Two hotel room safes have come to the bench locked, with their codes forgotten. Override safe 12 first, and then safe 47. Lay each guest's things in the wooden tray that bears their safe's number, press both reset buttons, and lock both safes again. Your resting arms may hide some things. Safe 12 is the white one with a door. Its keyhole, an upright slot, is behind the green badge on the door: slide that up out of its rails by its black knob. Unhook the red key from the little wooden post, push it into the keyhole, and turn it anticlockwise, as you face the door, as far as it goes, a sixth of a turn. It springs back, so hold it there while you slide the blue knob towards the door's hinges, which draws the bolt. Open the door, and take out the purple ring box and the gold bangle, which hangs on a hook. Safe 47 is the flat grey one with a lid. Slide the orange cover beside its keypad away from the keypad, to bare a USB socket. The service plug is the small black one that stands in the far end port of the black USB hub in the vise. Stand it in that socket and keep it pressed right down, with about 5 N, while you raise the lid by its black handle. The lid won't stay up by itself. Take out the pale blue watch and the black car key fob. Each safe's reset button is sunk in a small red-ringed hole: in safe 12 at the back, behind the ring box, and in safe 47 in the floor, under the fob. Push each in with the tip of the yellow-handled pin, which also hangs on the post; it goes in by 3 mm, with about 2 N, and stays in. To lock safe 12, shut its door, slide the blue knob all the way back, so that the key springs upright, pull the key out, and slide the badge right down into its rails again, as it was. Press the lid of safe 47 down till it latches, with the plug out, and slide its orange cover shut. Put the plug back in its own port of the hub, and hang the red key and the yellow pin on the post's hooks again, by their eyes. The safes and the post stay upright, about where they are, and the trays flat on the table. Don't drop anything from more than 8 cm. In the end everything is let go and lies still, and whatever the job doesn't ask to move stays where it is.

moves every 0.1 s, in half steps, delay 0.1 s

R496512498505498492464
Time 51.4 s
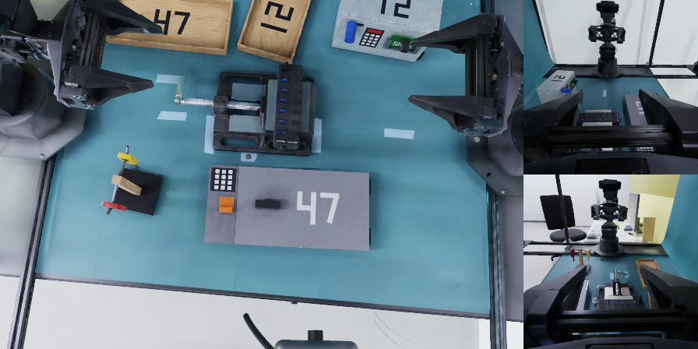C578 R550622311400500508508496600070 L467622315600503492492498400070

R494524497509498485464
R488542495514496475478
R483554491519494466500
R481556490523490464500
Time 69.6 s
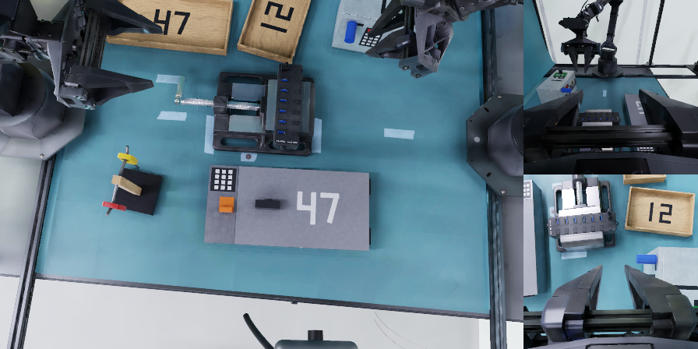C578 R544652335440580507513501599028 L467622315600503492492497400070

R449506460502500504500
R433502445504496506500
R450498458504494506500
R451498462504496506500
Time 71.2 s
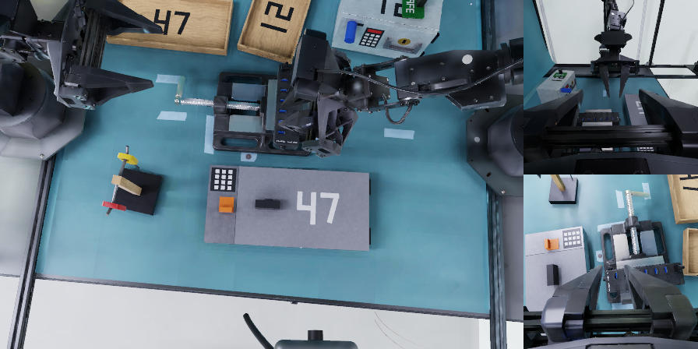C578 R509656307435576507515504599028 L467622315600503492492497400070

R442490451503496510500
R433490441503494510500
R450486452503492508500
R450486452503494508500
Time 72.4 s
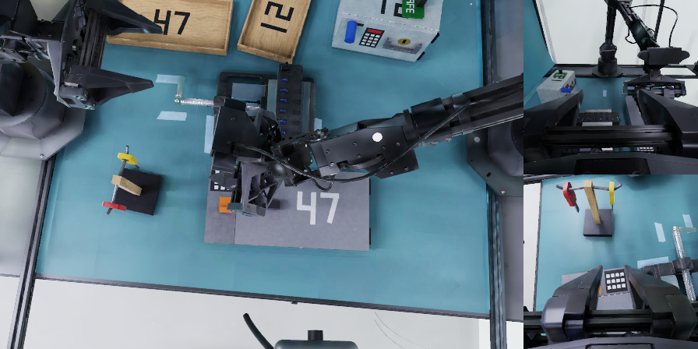C578 R482660285430571507515505599028 L467622315600503492492497400070

R442482451501496512500
R431484445501496512500
R454480454501496510500
R451484462501496510500
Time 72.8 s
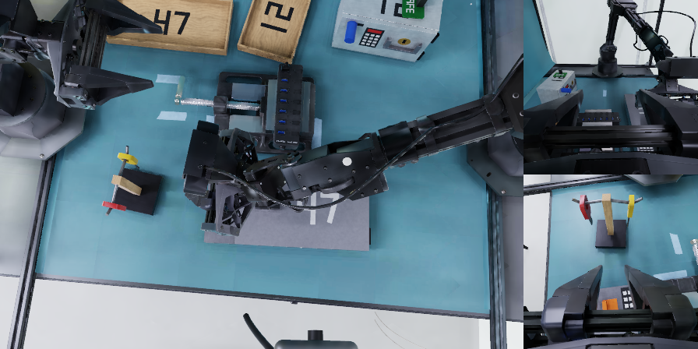C578 R472662279428569507515505599028 L467622315600503492492497400070

R439490467501496510500
R439490471501496510500
R444488476501496512500
R450486478501496512500
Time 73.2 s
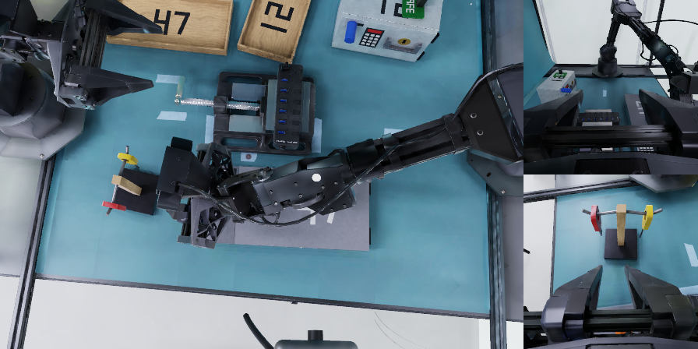C578 R463665275427568507515506599028 L467622315600503492492497400070

R457484483501496510500
R463478485503496510500
R469474488501498510500
R479470490501496510500
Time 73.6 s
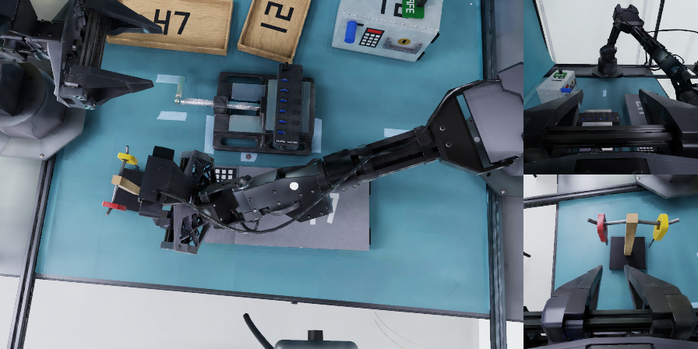C578 R456669273426567507515506599028 L467622315600503492492497400070

R481468490501496508500
R481468490501496508500
R479468494501498510500
R479468494501498510500
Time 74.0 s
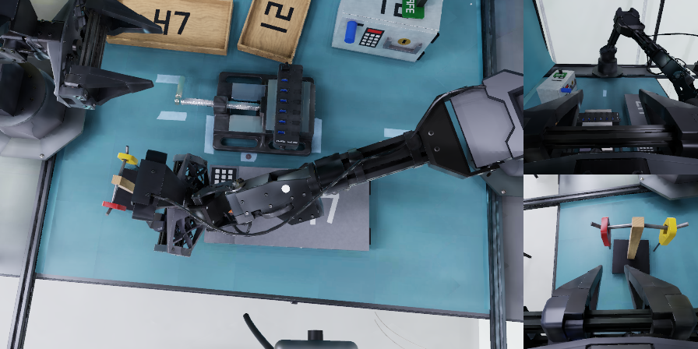C578 R454670272425566506514507599028 L467622315600503492492497400070

R479470494503498508500
R481462493501498510500
R490462495501498508500
R492458495501498508500
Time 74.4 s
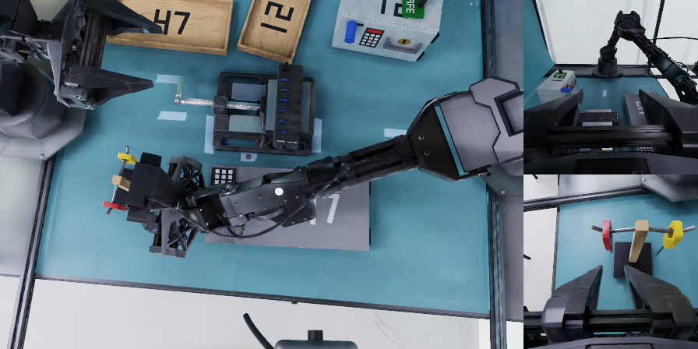C578 R452671272425566506514507599028 L467622315600503492492497400070

R494462497501498508500
R494458497503496510500
R494460498501498508500
R496462496501498508500
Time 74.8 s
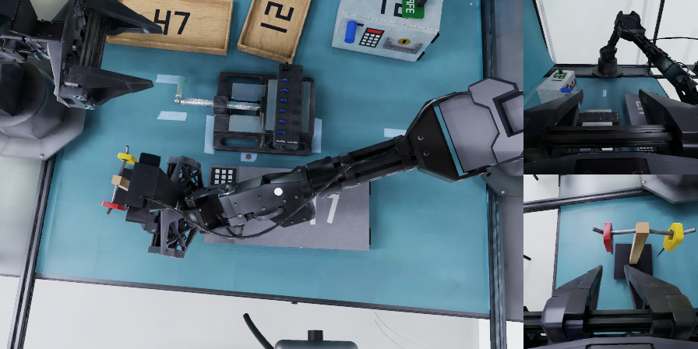C578 R451671272425565506514506599028 L467622315600503492492497400070

R496466498500498506500
R498466496500498506500
R498474498
R500486498
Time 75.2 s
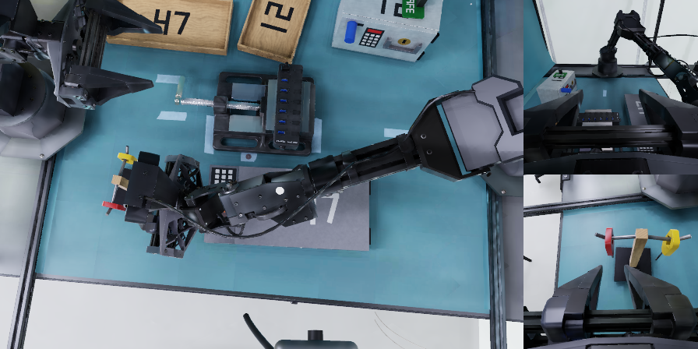C578 R451668272423564506513506599028 L467622315600503492492497400070

R500494498
R500498496
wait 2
R484510497500500500495
R470516500498500502495
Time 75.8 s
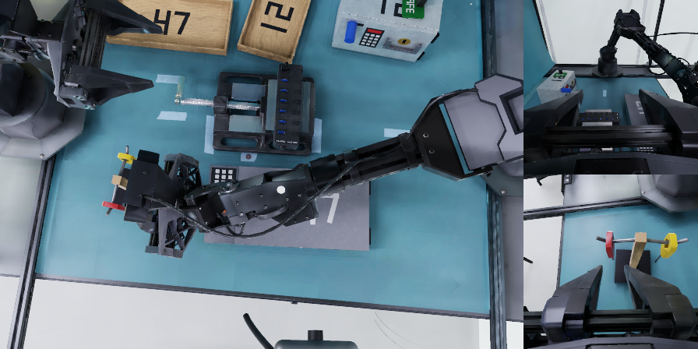C578 R450666272422563506513507599027 L467622315600503492492497400070

R474532500
R478550504
R479550508
R481550512502500494500
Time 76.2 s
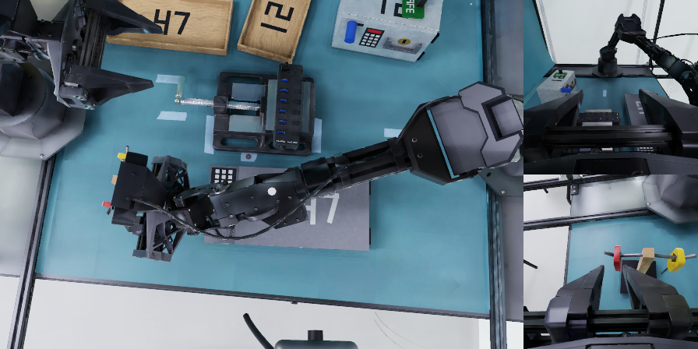C578 R446665270420560504511508599023 L467622315600503492492497400070

R483546511
R487544509
R489546507
R487544507
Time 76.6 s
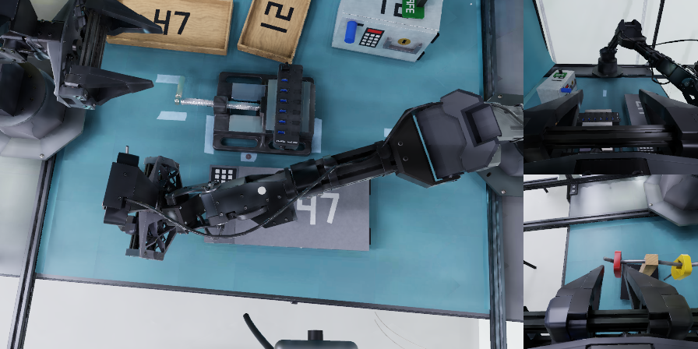C578 R443667271420560504511508599023 L467622315600503492492497400070

R489546509502502494500
R495542508502502494500
R499536510
R499534510
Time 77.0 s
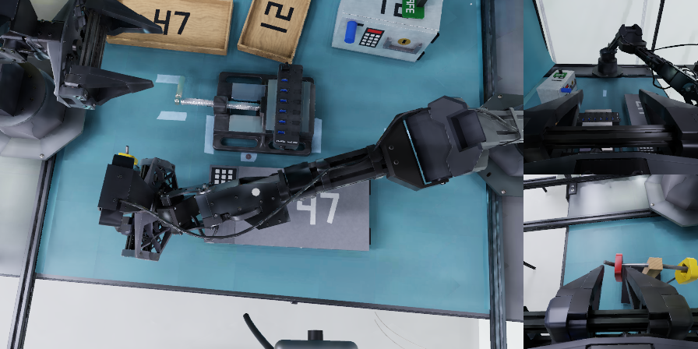C578 R441669270421561504511508599023 L467622315600503492492497400070

R501536510
R501536510
R503528508
R500516504
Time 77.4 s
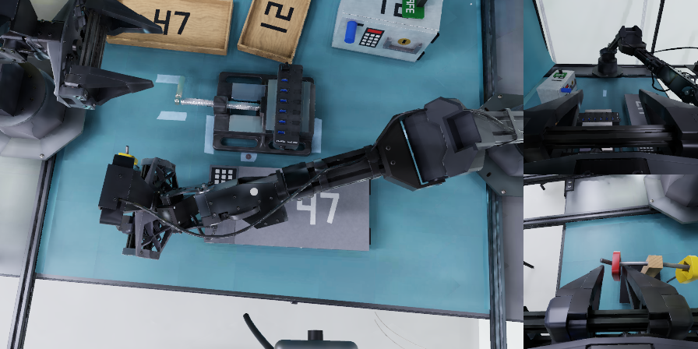C578 R441671271421562505512507599023 L467622315600503492492497400070

R500506500
R502506498
hold
R500496498
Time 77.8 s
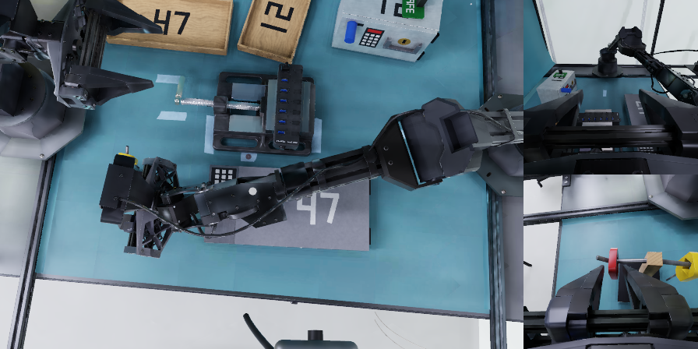C578 R441673272422563505512507599023 L467622315600503492492497400070

hold
R500498498498500500477
R500498500498500500477
R500498498500500500491
R500500500500500500494
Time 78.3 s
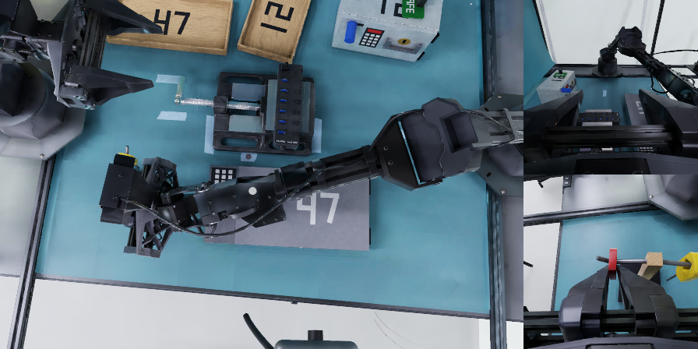C578 R441673272422563505512507599007 L467622315600503492492497400070

R500498500500500500494
R500498500500500500494
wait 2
R500494496496500502494
R500492494492500505494
R499486488488500505494
R499486484488500505494
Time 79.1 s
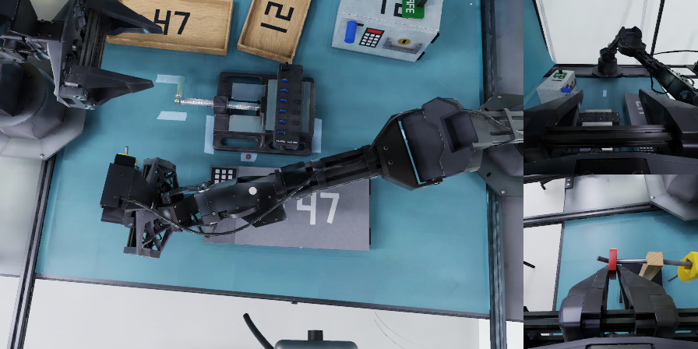C578 R440673271421562503512510599007 L467622315600503492492497400070

R500482480488500505494
R498480480489500507494
R498480476489500507494
R498476474491500507494
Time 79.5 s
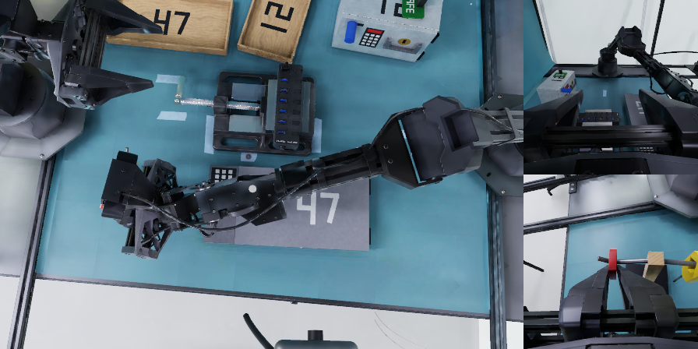C578 R440673270420560500512516598007 L467622315600503492492497400070

R499474468493498509494
R499472458495496510494
R496470454497494512494
R496470454499494512494
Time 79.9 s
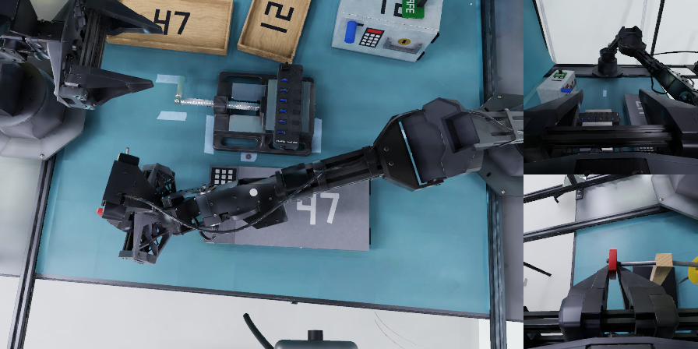C578 R439671268418557499512520597007 L467622315600503492492497400070

R514470451502492506494
R531470457504494500494
R556466469507496489494
R572454478509496483494
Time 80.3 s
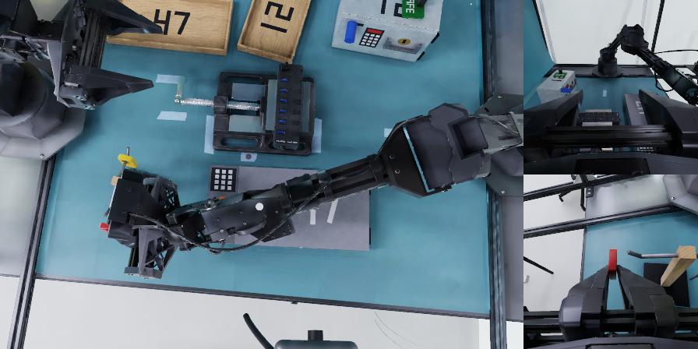C578 R442670262418557497509518598007 L467622315600503492492497400070

R579454482510496479494
R582462495510492477494
R585470509510488475494
R578472520508488475494
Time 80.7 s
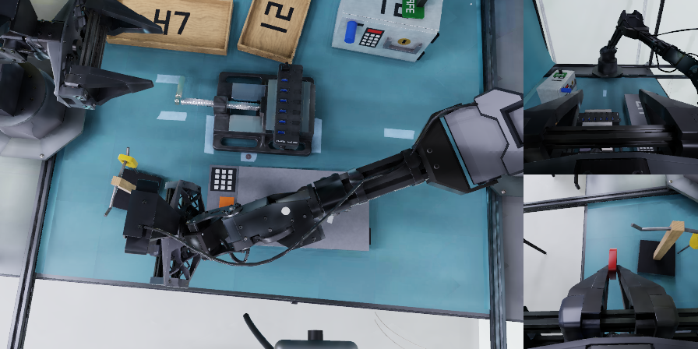C578 R455666260427568498507510599007 L467622315600503492492497400070

R577478528506488475494
R574482540506486475494
R566484547506488477494
R566488551506488475494 L508500501496498504464
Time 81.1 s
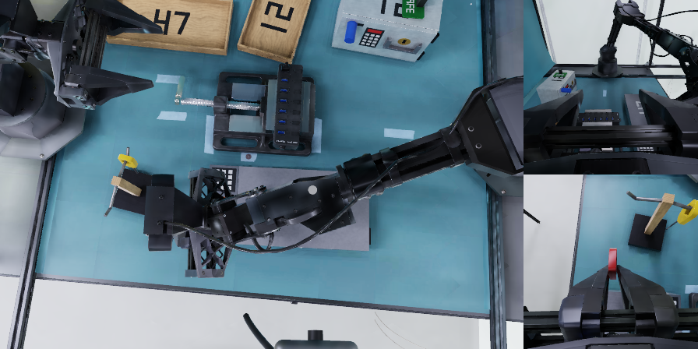C578 R468663264438578496497503600007 L467622315600503492492497400070

R572488550506486473494 L516500505491498507464
R568490543506486475494 L520494502489498507476
R568490543506488475494 L529488508485496509494
R572492542506486475494 L539488509481494514500
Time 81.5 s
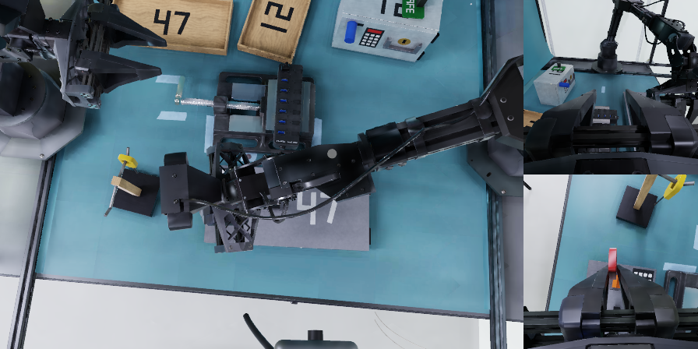C578 R480661272451587495488499599007 L469624315599507493494491401035

R568494541506486475494 L539490511481494514500
R570494542506486475494 L541490511479494514500
R572494546508486473494 L543490513477492516500
R568496543506488475494 L539490513481492514500
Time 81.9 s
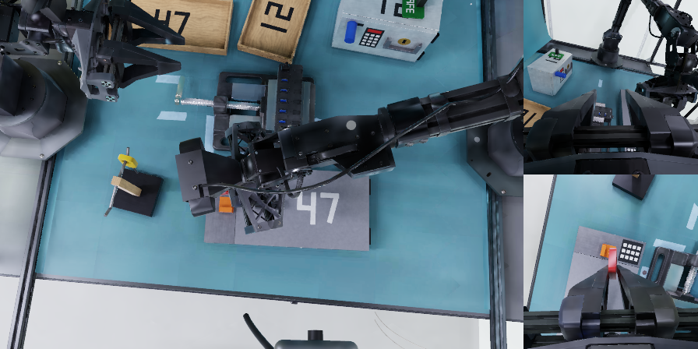C578 R491660279464593495477497597007 L476624317599517495499476403035

R570496542506488473494 L539490513481492514500
R572498544508486473494 L541490515479492514500
R570498542508486473494 L539490515481492512500
R570498540508486473494 L540490517479490512500
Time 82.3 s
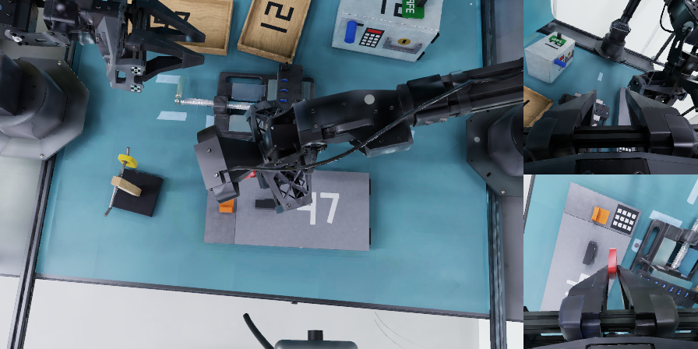C578 R503658286479598497467496594007 L483625319596527498508465407035

R574500544508486471494 L542494519477490512500
R572500542506486473494 L538494519479490512500
R572502546508486473494 L538492519479490510500
R576502546510482473494 L540494521477488512500
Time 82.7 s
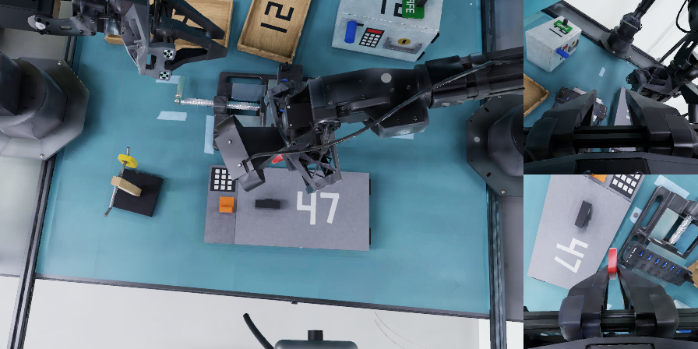C578 R514656293493600500457497590007 L489627322593536501519454413035

R570506540510484475494 L536494519481488510500
R570512542512482477494 L538496523479486512500
R572518546516476477494 L542500525479484514500
R557518537512482481494 L534496521485488509500
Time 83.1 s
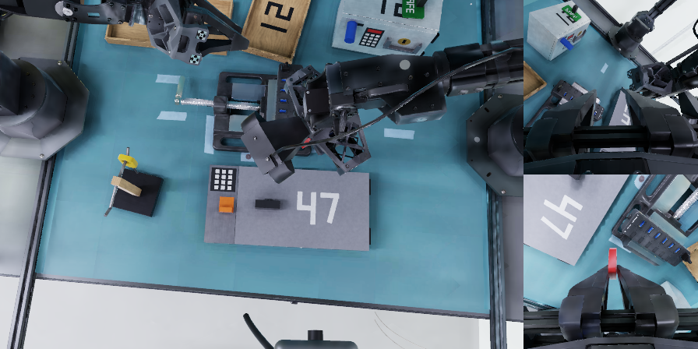C578 R525656300505600508445496584007 L496629326589545503531443424035

R555522538514478481494 L534498523485486509500
R560528543518472480494 L540502529479482512500
R568532549522468478494 L545506534475478514500
R568532549522466480494 L545506538475476514500
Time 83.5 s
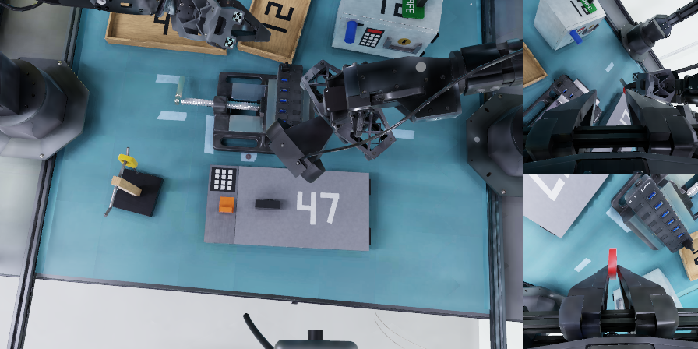C578 R534658307512597519432494573007 L503633330584554505545437437035

R568532547522466480494 L545508538475476514500
R568532547524464478494 L543510541475476514500
R566532545524464478494 L540512543477474514500
R566532543524462478494 L538512543477474514500
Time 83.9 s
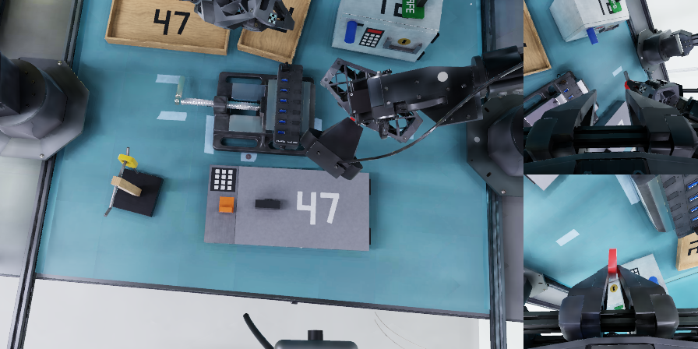C578 R545662316515592535418492556007 L510639337576565508561434457035

R568534545524462478494 L536514543477474514500
R570534544524464478494 L536516545477472514500
R564534543520468478494 L541524539483476509500
R557532539518470480494 L547530532488482505500
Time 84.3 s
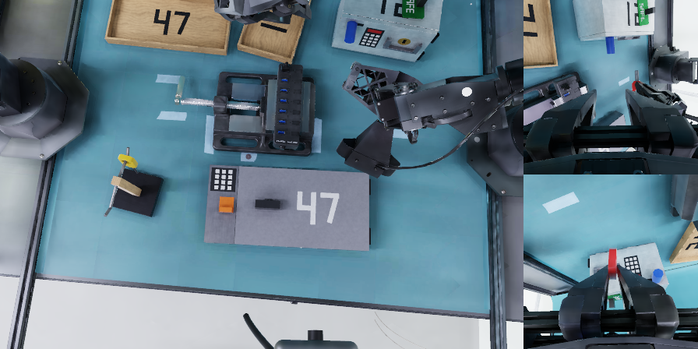C578 R555666324513585551407493536007 L517646344566575509575437480035

R545528530515478483494 L542520523494490500500
R539528533513484485494 L543520517
R535530533509488485494 L545520512
R531530534507490487494 L543514509502500494500
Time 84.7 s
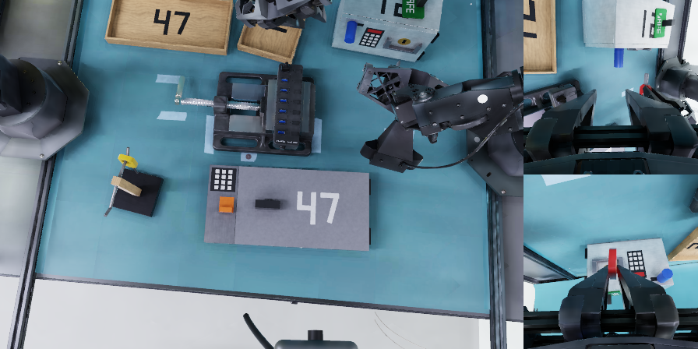C578 R561669330510580559403496523007 L524656348562578509579439488035

R529530538505496490494 L535502507502500494500
R525532536505498490494 L527490506503500494500
R523530532503500490494 L520484502503500494500
R522528526503500490494 L518480503503502492500
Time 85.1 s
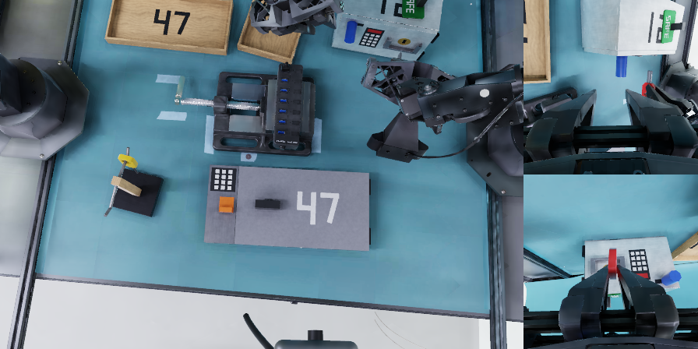C578 R563671335508579561402495519007 L528662349561579510579440489035

R522528522503500488494 L514474499503502492500
R522528518501500488494 L510468499503502492500
R522528518501500488494 L508466499503502494500
R522528520501500488494 L508466499503502494500
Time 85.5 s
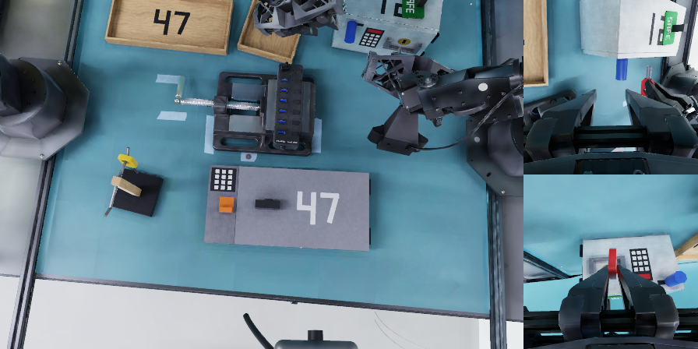C578 R563673338508579561402495519007 L530664349561578510579439489035

R522528518501500488494 L506468498503502494500
R521526514501502488494 L506466496503502494500
R519524508501502488494 L504468498502502494500
R518522505501502488494 L504472498
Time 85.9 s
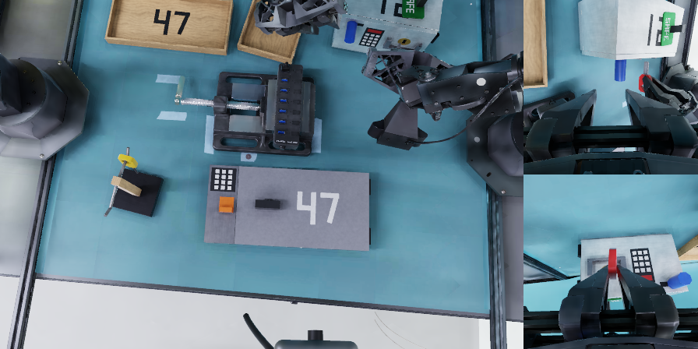C578 R564674341507579561402495519007 L530663350562578510579439488035

R518520505501500488494 L502476498
R518518503501502488494 L500486498
R518518503501502488494 L500494500
R514514503501500490494
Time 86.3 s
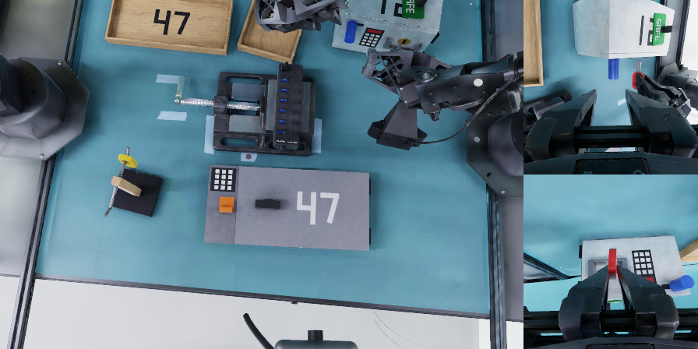C578 R564675341509578561402497519007 L530660349564577510577438488035

R510510501
R506504502
hold
hold
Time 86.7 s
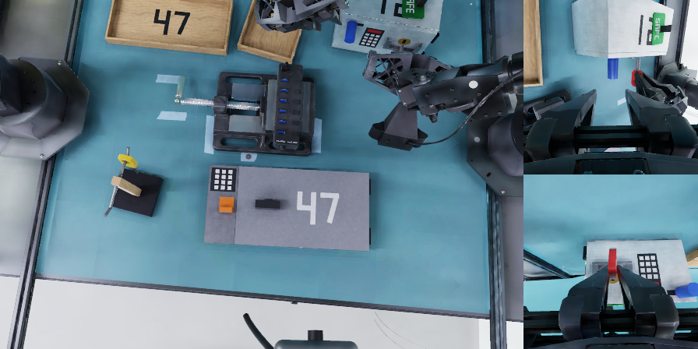C578 R566677341512578562402500519007 L531660349564576510577437488035

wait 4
R500500504504502496494
R502498506505504494494
R501496508505504494494
R495494508506504496494
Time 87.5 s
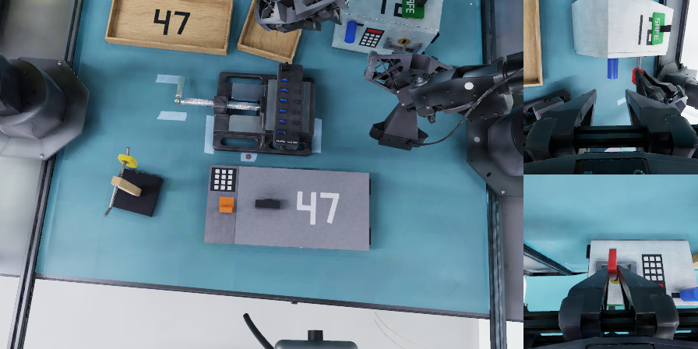C578 R567677342516576563402504520007 L531660349564576510577437488035

R493496511
R493496513
R493494513
R493496515
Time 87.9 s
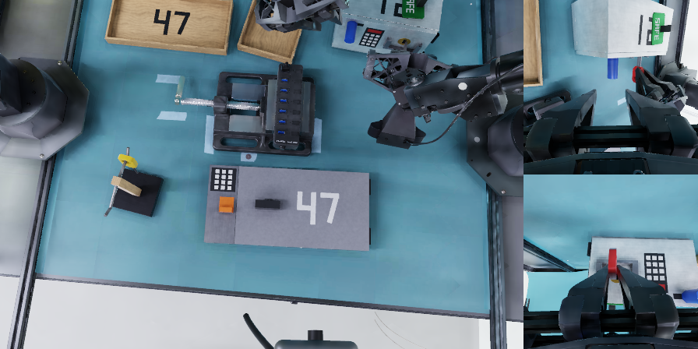C578 R568677343518575564402506521007 L531660349564576510577437488035

R493494515
R495494514
R497494512
R497494510
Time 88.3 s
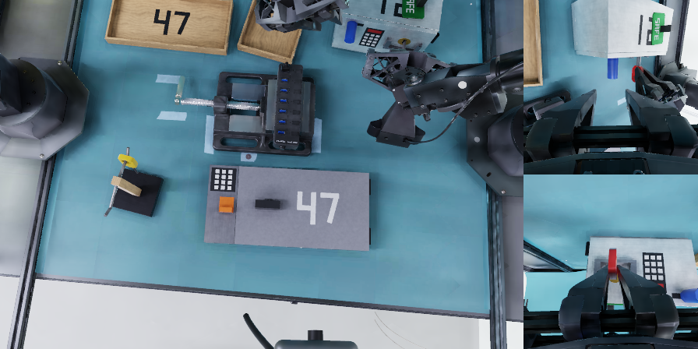C578 R567677344518575564402506520007 L531660349564576510577437488035

R498496506
R498496504
R498498502
R498498502
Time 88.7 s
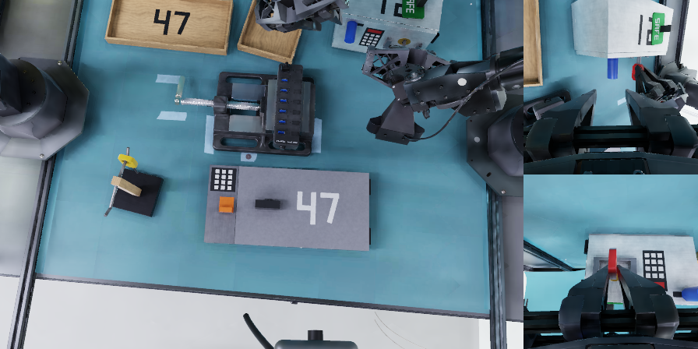C578 R567677345518575564402505521007 L531660349564576510577437488035

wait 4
R498498506
R499498510
R499500512
R499500514
R501500510
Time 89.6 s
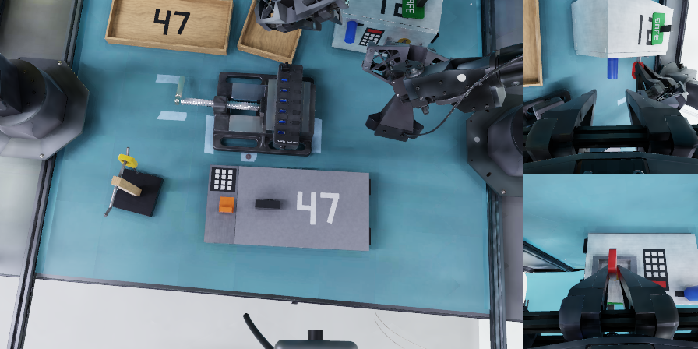C578 R567677346518575564403505522007 L531660349564576510577437488035

R498500504
R498500502497496492494
R498500502497496484494
R496500502494498472494
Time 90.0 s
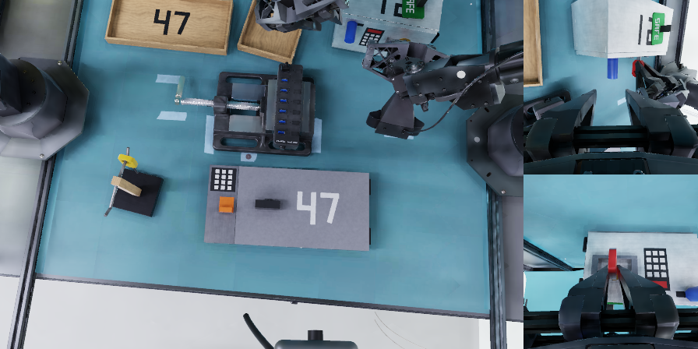C578 R567677347520575563403507522007 L531660349564576510577437488035

R496500500493500464494
R496500500493500460494
R496502500493500458494
R496500500493498458494
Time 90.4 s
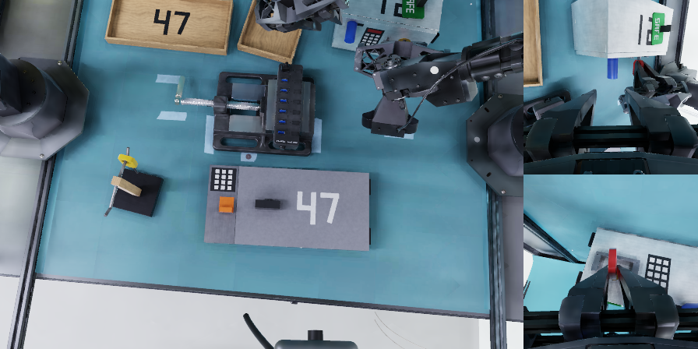C578 R567677347536572560407529521007 L531660349564576510577437488035

R498502500493500458494
R498502500493500458494 L510514501498502494500
R496500500493498458494 L520522504495506488500
R496502500491498459494 L525540508491508487500
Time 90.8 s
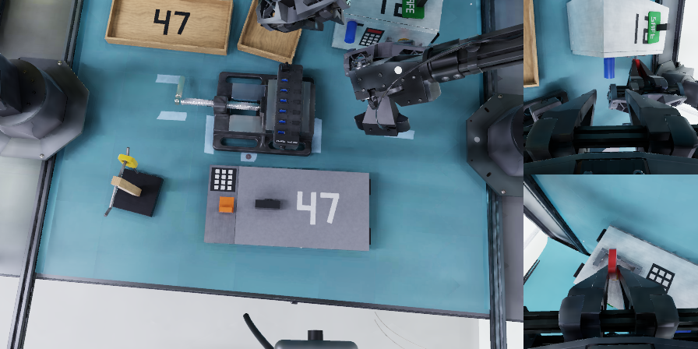C578 R567677347553563557417553519007 L532659349567574508574435486035

R496502500491498459494 L523556514487504487500
R498502500490500457494 L519560514485502489500
R496502500490498457494 L517558513487502489500
R498502500491498463494 L515556509488500495500
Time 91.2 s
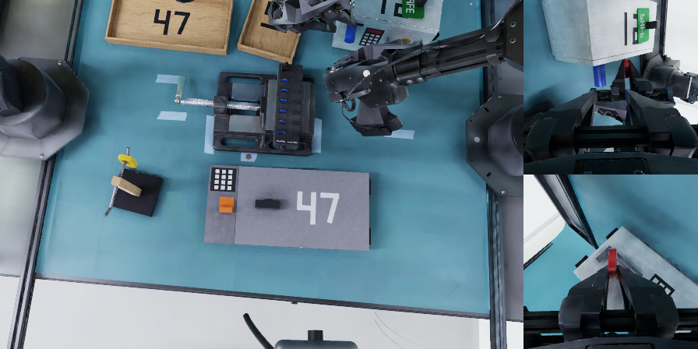C578 R567677347568550553434574516007 L538662350575566501565426483035

R496502500493498468494 L513550507488496499500
R498502500494498474494 L511544507490496499500
R498502500494498480494 L508532505494498498500
R498502500495498484494 L509528507
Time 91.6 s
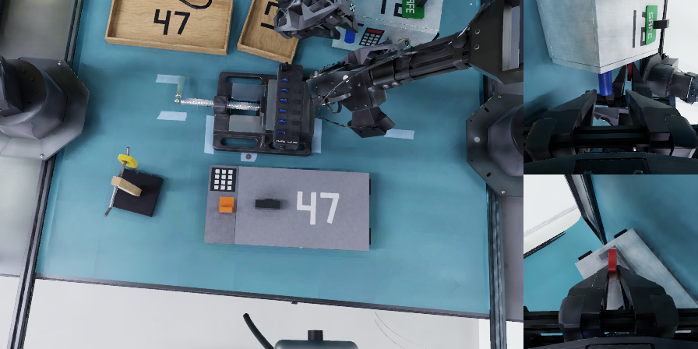C578 R566677347577538551449585513007 L540668350577564498563423485035

R498502500495498484494 L513524507
R498502500495498484494 L510528505
R498502500495496482494 L512526505
R498502500495496488494 L508522503
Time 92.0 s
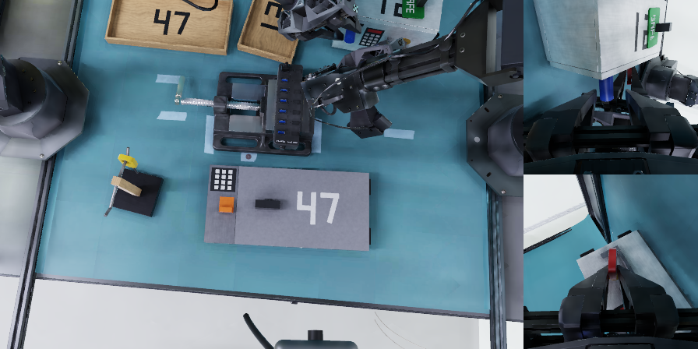C578 R566677347580532550457590512007 L542670351578563498562423487035

R498502500495498488494 L504518502
R498502500495498488494 L502516500
R498502500495496490494 L500516500
R498502500498496494494 L500516500
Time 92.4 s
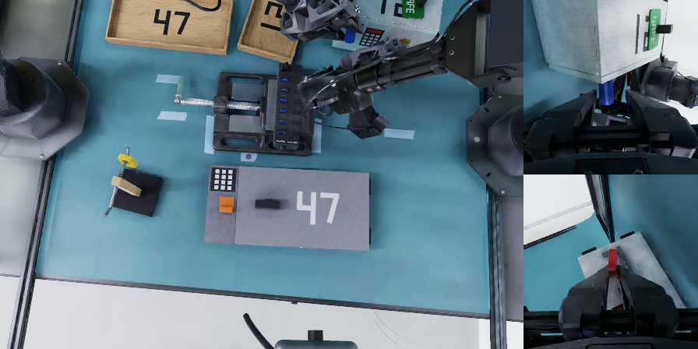C578 R566677347582527550463592510007 L543670351578563498562423487035

L500516500
L500512500
L500506500
L500504500
